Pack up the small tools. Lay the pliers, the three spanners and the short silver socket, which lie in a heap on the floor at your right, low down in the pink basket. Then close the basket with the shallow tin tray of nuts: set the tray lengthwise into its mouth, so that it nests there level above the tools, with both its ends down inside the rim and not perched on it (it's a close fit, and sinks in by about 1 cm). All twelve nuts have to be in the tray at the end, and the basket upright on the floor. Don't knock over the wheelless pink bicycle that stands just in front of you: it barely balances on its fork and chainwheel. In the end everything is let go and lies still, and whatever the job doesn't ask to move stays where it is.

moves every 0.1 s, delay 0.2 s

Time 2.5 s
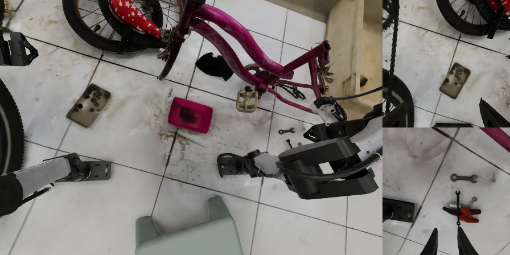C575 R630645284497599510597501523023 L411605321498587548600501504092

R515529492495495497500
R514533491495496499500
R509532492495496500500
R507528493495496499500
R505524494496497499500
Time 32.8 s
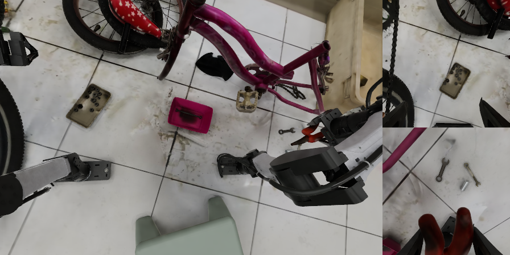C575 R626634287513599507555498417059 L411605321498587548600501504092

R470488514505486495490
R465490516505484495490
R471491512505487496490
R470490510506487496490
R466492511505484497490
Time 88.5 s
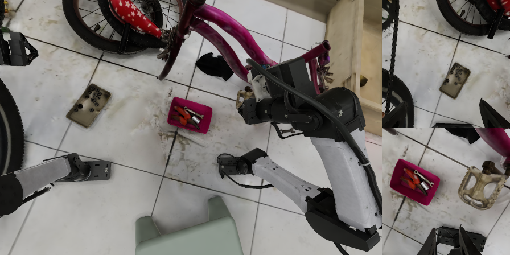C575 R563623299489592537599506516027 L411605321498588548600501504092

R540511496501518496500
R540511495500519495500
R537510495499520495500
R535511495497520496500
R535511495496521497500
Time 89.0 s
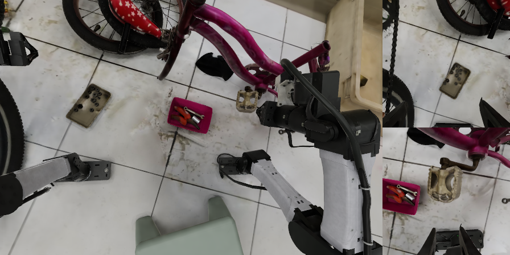C575 R578624298501590543599505487027 L411605321498588548600501504092

R534511495495522497500
R532513495494521498500
R532514495493522498500
R534516495492523499500
R535516495493524500500
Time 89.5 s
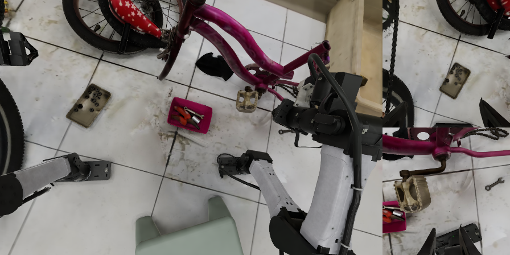C575 R591624297516591538590503457027 L411605321498588548600501504092

R539519495495524499500
R541522495497524498500
R539528493497522498500
R537533492497520498500
R528531492497515499500
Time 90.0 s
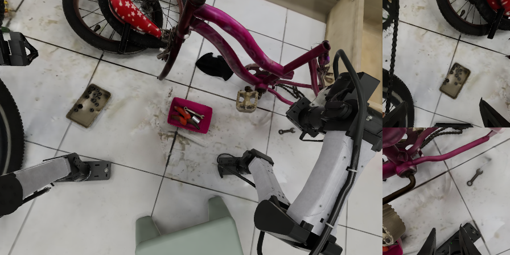C575 R607629297528591530570502429027 L411605321498588548600501504092

R524534491497515499500
R523538492498517498500
R519536491497516499500
R518538491497518498500
R520541492498520497500
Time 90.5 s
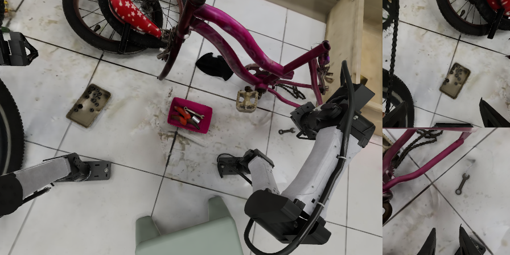C575 R618640296536590524553501415027 L411605321498588548600501504092

R515537490497518499500
R514539489497520499500
R516539492498521497500
R512534490497518498500
R509533489496516499500
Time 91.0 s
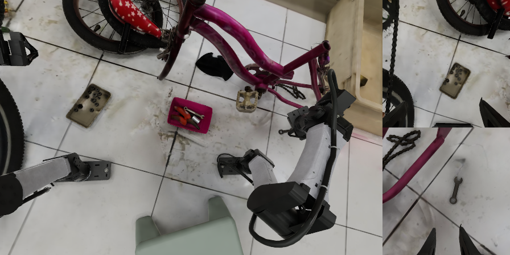C575 R626653297544588518534502406027 L411605321498588548600501504092

R509529491497513498500
R508530491497512498500
R505527490496510499500
R504524490496507499500
R503521491496505500500
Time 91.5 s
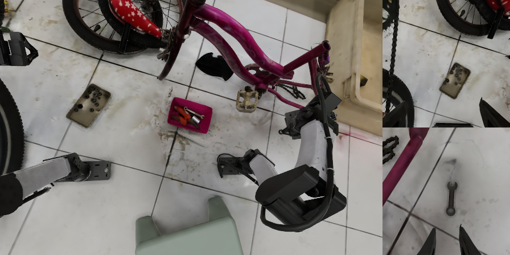C575 R630662296548587511519501402027 L411605321498588548600501504092

R502519491496504500500
R502518491496503500500
R501518491496502500500
R501518490496502500500
R500517491496502500500
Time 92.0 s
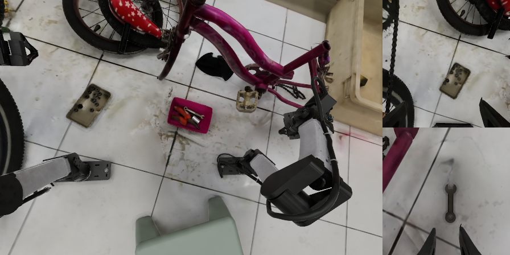C575 R632666296549587509516501401027 L411605321498588548600501504092

R499514491496501501500
R498512491496501501500
R497510491496501500500
R497510492496500500500
R497510492496500500500
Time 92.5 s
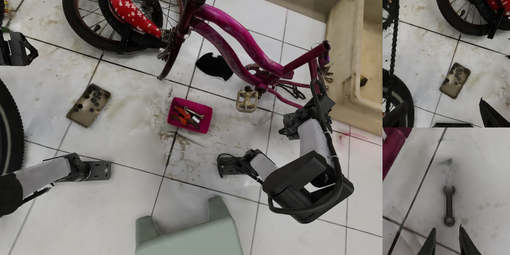C575 R633668296549587509515501401027 L411605321498588548600501504092

R497510492496500500500
R497510492496500500500
R497510492496500500500
R498507494497500500500
R499504497
R500502498
hold
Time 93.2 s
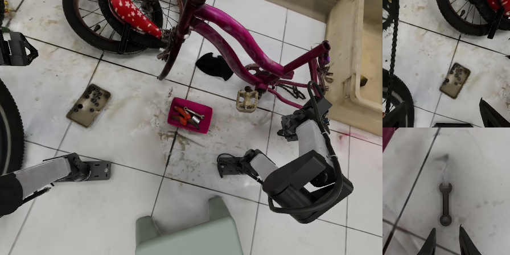C575 R632670294549587506515499401027 L411605321498588548600501504092

hold
R498510500499500500512
R498518502499501500512
R496520501498501501506
R496518501
R497514502
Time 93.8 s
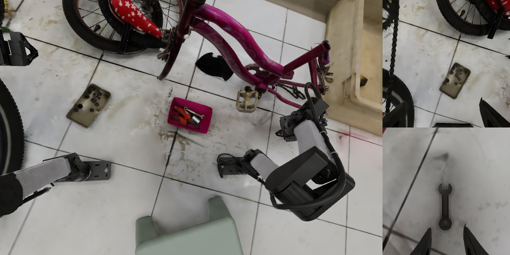C575 R632674294549587505514498401038 L411605321498588548600501504092

R497513501
R496511501
R496508501
R497507502
R498508502
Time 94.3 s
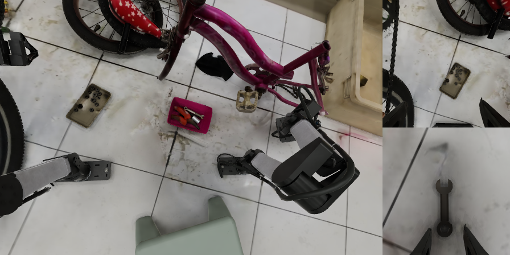C575 R632679294549587504514497401038 L411605321498588548600501504092

R498509502
R497508501
R497505501
R497503501
R498502502
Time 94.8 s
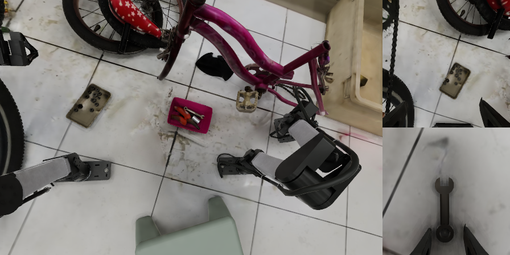C575 R632682294549587505514497401038 L411605321498588548600501504092

R497502501
R497502501
R497502501
R497502501
R497502501
R497502501
R497502501
R497502501
R498502501
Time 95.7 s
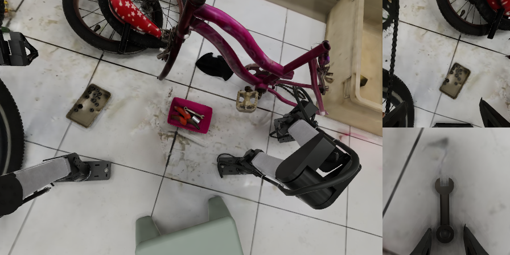C575 R632681294550587504513497401038 L411605321498588548600501504092

R498502501
R498502501
R498502501
R498502501
R498502501
R498502501500499501462
R498502500500499501462
R498502499500500501479
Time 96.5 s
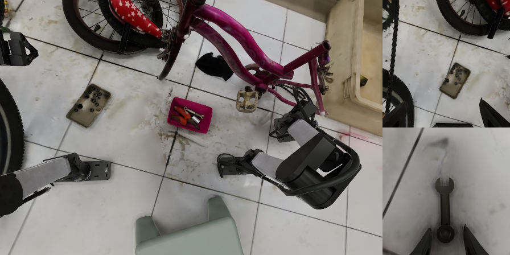C575 R632682295550586504513497401022 L411605321498588548600501504092

R498502499500500501479
R498502499500499501479
R498502499
R497502499
R497502499
R498502499
R498502499
R497502499
R497502499
R498502499
R503479507504499498490
R509457514509499494490
R507444515510499493490
R507438518511498492490
R498441512508493494490
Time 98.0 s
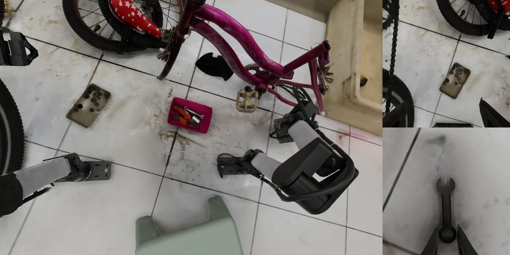C575 R631676294550586506514498401022 L411605321498588548600501504092

R493443508506488495490
R489441508506483495490
R487440510505479494490
R484439511505477495490
R482438511504476495490
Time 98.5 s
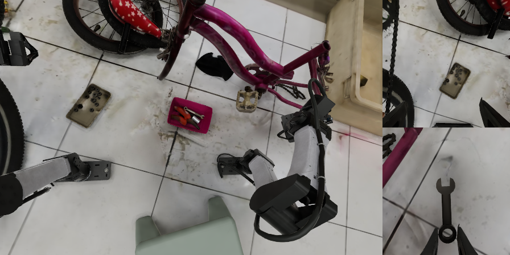C575 R626658294550585514526501404022 L411605321498588548600501504092

R479439511503476496490
R477441511502476497490
R475445512502476498490
R474449513502477499490
R469458513502477499490
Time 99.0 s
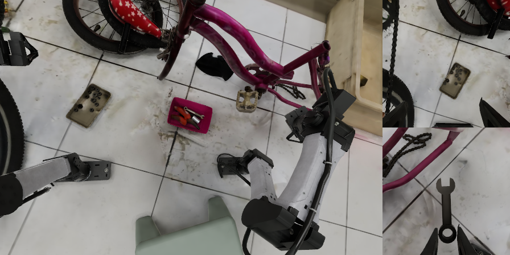C575 R616639295543586526553499415022 L411605321498588548600501504092

R466465512503479499490
R464475510502479500490
R465478508503479500490
R467482506503479500490
R467483505504479500490
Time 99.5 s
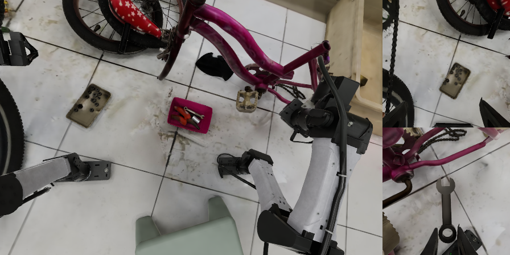C575 R601630298531588534578497437022 L411605321498588548600501504092

R467483504505478500490
R468483504506478500490
R468483503506478500490
R468484502505477501490
R467485501505477501490
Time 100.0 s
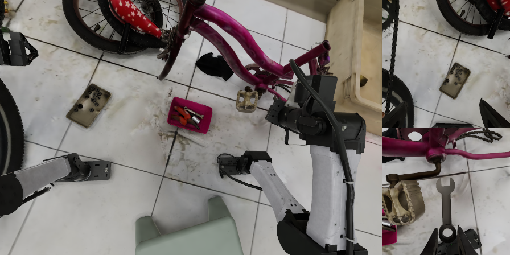C575 R587630300519589542594496466022 L411605321498588548600501504092

R466485501505477502490
R464486501505477502490
R464487502505478502490
R462489503505480502490
R462490505505482503490
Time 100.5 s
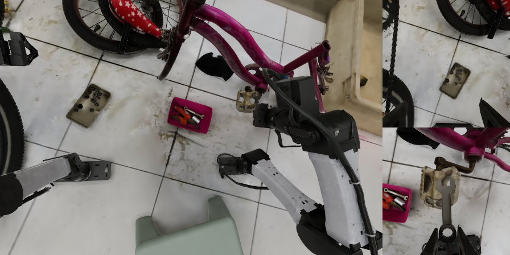C575 R572629299504589545600496499022 L411605321498588548600501504092

R461493505504486503490
R461495505504488502490
R473495505503493502490
R475498506504494502490
R471501507504493502490
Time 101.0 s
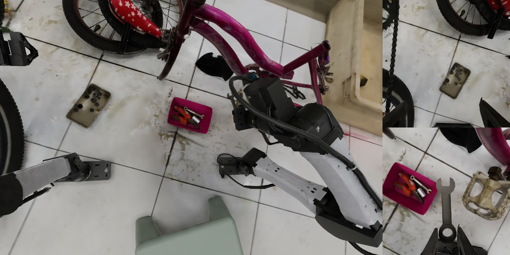C575 R555631300490589544597498525022 L411605321498588548600501504092

R465505505503491501490
R467514505501489499490
R468517505502488500490
R473517504502488500490
R474519501501485500490
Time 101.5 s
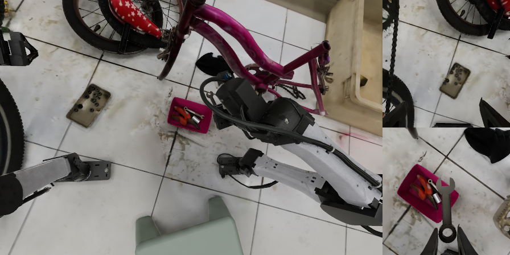C575 R540636303483588544592498538022 L411605321498588548600501504092

R474524500501481500490
R480520497500483499490
R485524496499482499490
R486526499500481501490
R491522499500484500490
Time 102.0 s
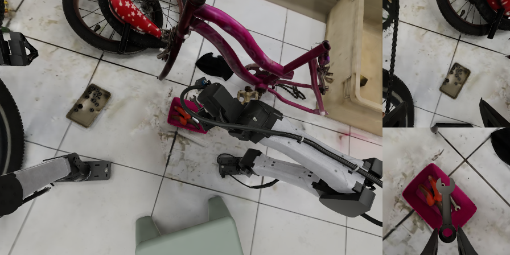C575 R530647304476588541584498554022 L411605321498588548600501504092

R494520497499486500490
R494517499500488501490
R495517499500490501490
R496515498500491501490
R497507500500494501490
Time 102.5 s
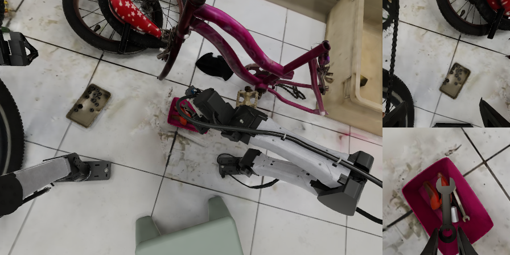C575 R527658303470588537574497567022 L411605321498588548600501504092

R499504501500496502490
R499503503
R500504503
R500504504500500502490
R500504504
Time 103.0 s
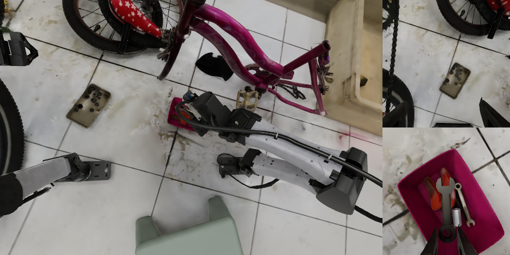C575 R527663302469588535571497570022 L411605321498588548600501504092

R500504504
R500502504
R500499503
R499496503
R499495504
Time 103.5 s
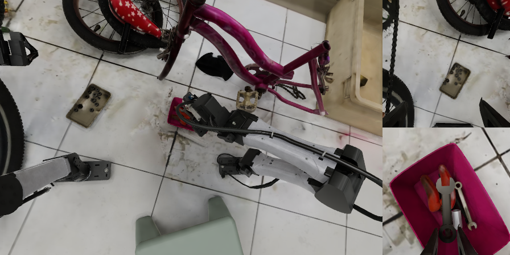C575 R527666302470589535571497570022 L411605321498588548600501504092

R499495504
R498495503
R498495503
R498495503
R498495503
R498495503
R498495503
R498495502
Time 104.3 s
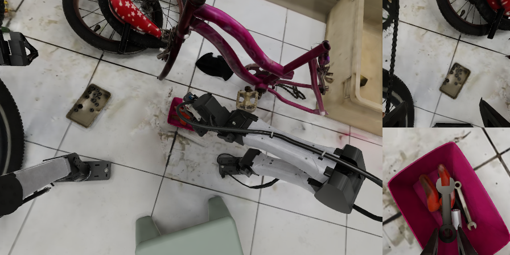C575 R528666303469589535571497570022 L411605321498588548600501504092

R498495502
R498495502
R499495502
R498495502
R499495502
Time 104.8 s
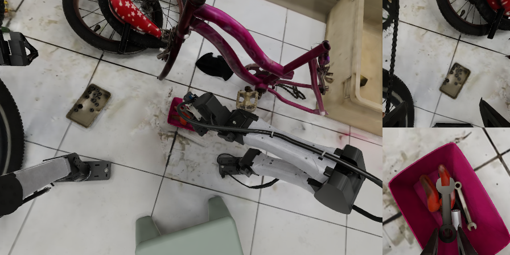C575 R527666303468588534571498570022 L411605321498588548600501504092

R499495502
R498495502
R498495502
R498495502
R498495502
R498495502
R498496502
R498496502
R499496502
R499496501
R499496501
R499496501
R499497501
R499497501
R498505500
R497512500
R499516498
R503521495498501497490
R503519496498501497490
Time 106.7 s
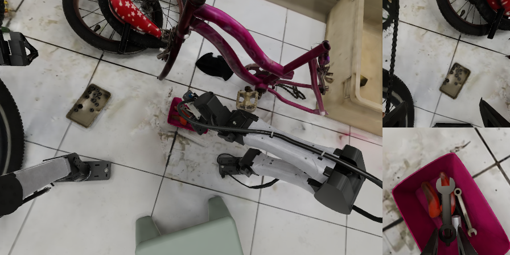C575 R526667304466587536571499570022 L411605321498588548600501504092

R503517496498501498490
R502516495
R502515495
R503515495
R503515495498501498490
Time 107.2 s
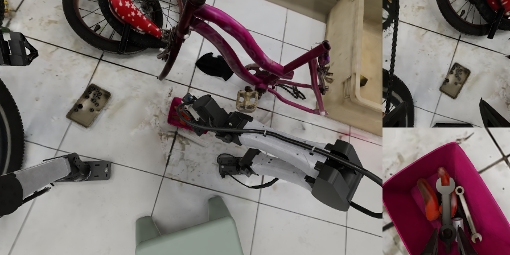C575 R526672304466587536571499570022 L411605321498588548600501504092

R502512495
R502510496498501498514
R502507496499501498510
R502507495499500498507
R503507495
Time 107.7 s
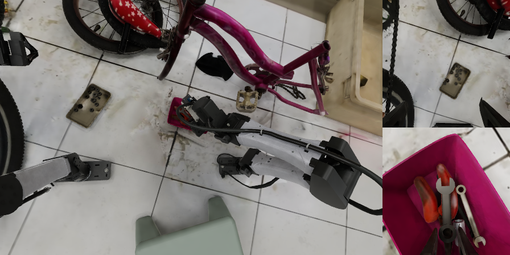C575 R526674304466587536571499570032 L411605321498588548600501504092

R503507495
R502507495
R503507495
R503507495
R503507495
R503507495
R503507495
R502506496
R502504498
R501502499
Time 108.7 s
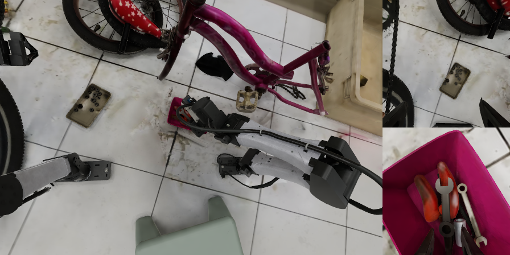C575 R526675303467587535571499571031 L411605321498588548600501504092

hold
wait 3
R502501500
hold
hold
hold
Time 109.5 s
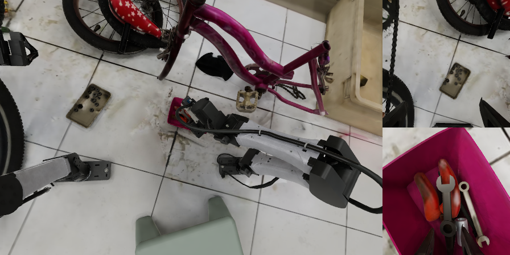C575 R526675303467588535571499570031 L411605321498588548600501504092

R497486503502501502500 L500500500500500500460
R492472507503501505500 L500500500500500500460
R487458510505500508500 L500500500500500500460
R482456513507500509500 L500500500500500500463
R485452511506500508500 L500500500500500500475
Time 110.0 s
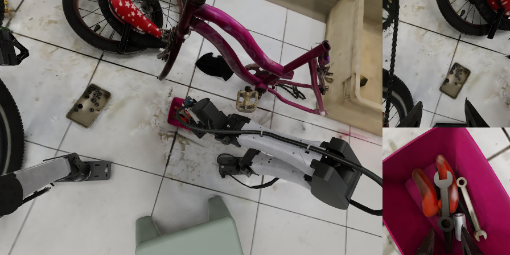C575 R527672303468588536572498570031 L411605321498588548600501504041

R490450507503500504500 L500500500500500500493
R491457507503500505500
R490457508503502505500
R495460504500504502500
R497455504499507501500
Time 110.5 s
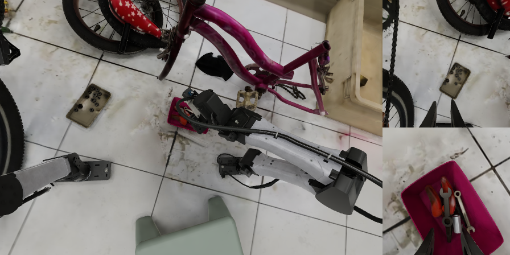C575 R525659304466587537572499569031 L411605321498588548600501504016

R497453506499508502500
R501456505498509501500
R504458504497509500500
R509463504497510500500 L509512497497502501500
R512466504497510500500 L517524493495504502500
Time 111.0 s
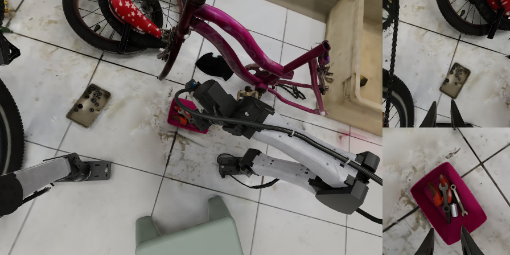C575 R528646303475591533577499563031 L411605321498588548600501504016

R510475504498508500500 L516523493495504503500
R511477505498508500500 L516524490494503504500
R516478504497508499500 L518526490493504506500
R517477504497508499500 L519530489492505506500
R521477503497509500500 L518531490492504507500
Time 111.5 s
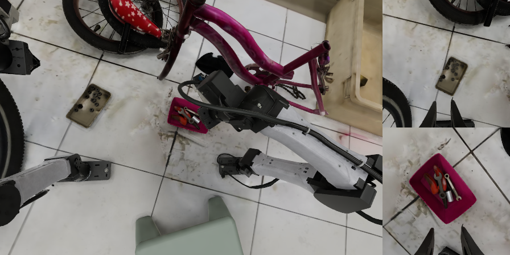C575 R534639301483595528583498556031 L420615318500591540600503494016

R525479500495509499500 L518532489492505508500
R524481499495509500500 L517529490493504507500
R524481499498509503500 L516530490493504508500
R528481498500509505500 L516531491493505509500
R530481496500508505500 L516533491493505509500
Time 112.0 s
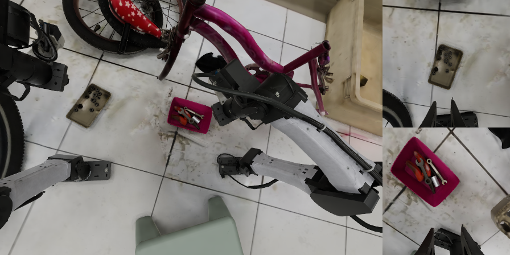C575 R546635300494598521589495545031 L430628314497596529598509481016

R527483496503506506500 L514536492493505509500
R523485498505504507500 L512540493492505510500
R523487497507504507500 L511542493492506511500
R516492495504501505500 L506529495494504509500
R515495494504501503500 L502529496495504509500
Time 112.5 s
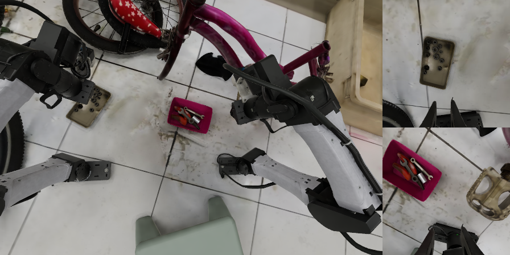C575 R559629300493596527595498531031 L438643311490598519594516468016

R518495494504502503500 L501534499495506509500
R521494494506503503500 L502542497493508511500
R513495495504500502500 L499530496494506509500
R512496495504499501500 L496524497496505508500
R513496495504501500500 L495522500498504506500
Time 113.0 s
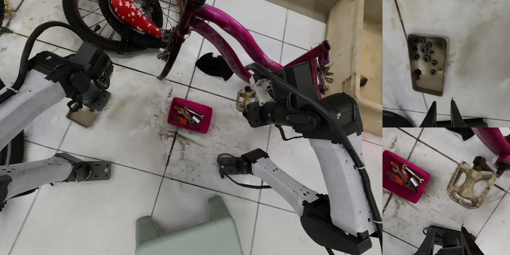C575 R567627298492593536597499524031 L441656310483598512589521460016

R515495495504502500500 L495525499497505506500
R512495495504501500500 L495523498497505506500
R508496496 L495516498498504505500
R507497496502499500500 L495513498498503504500
R507497496502499500500 L495512499499503504500
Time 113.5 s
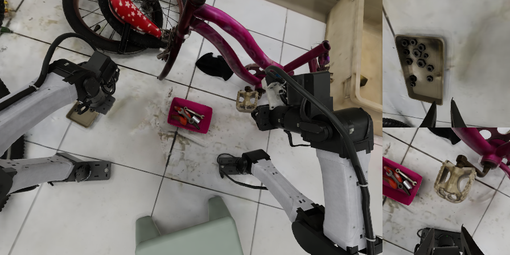C575 R573625298495591541598496520031 L440663311480597511587523457016

R507497496503499500500 L495513499499502504500
R506497496503499500500 L494513498498502503500
R506497496502499500500 L494513498498501503500
R506497496502499499500 L494512498498501503500
R504497497 L494510498498501503500
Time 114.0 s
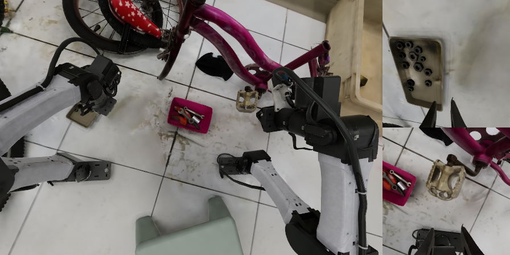C575 R577624297499590544598493517031 L440667311479597512586524455016

R501498497 L495507498499501503500
R499498497 L495505498
R499498497 L495505498
R499498497 L495504498
R499498497 L495504499
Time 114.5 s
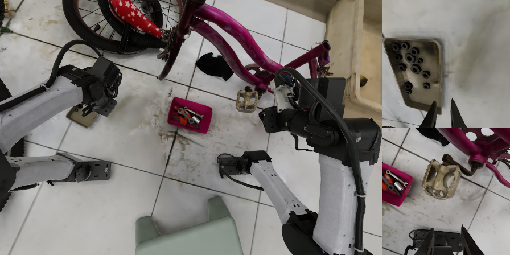C575 R578624297500589545598492517031 L440669311479597511586524454016

R498498497 L495504499
R498498497 L495504498
R498498498 L495504498
R499498498 L495504498
R499498497 L495503499
R498498497 L495503499
R498498497 L496503499
R498498498 L496503499
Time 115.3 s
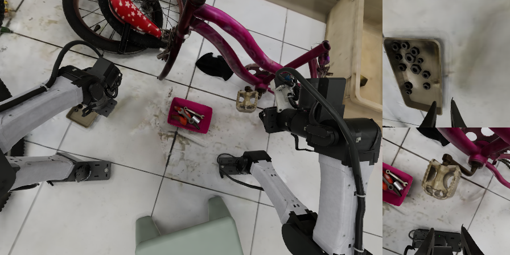C575 R578624297500590545598492517031 L439669311478597512585525454016

R499498498 L496503498
R499498497 L496503499
R498498497 L497503499
R498498498 L497502499
R498498498 L497502499
R498498497 L497502499
R498498497 L497502499
R498498498 L497503499
R498498497 L497502499
R498498497 L498502500
R499498498
R499498498
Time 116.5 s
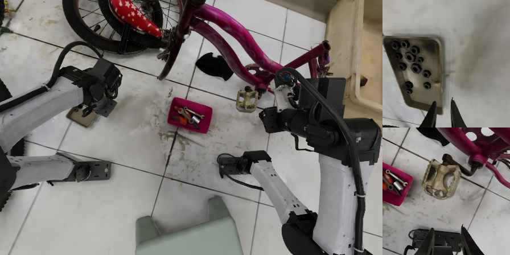C575 R578624297500590545598491517031 L439669311477597511585526454016

R498498497
R498498497
R498498498 L496509501
R498498498 L494515502
R498498497 L492516500
R498498497 L493514500
R498498498 L495512501
R499498498 L496510501
R499498498 L497509500
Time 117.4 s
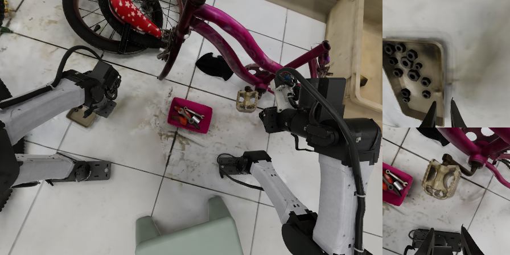C575 R578624297500590545598492517031 L437676312477597512585526454016

R498498497 L498506500
R498498497 L498506499
R498498498 L497507500
R498498498 L497508500
R498498497 L498506499
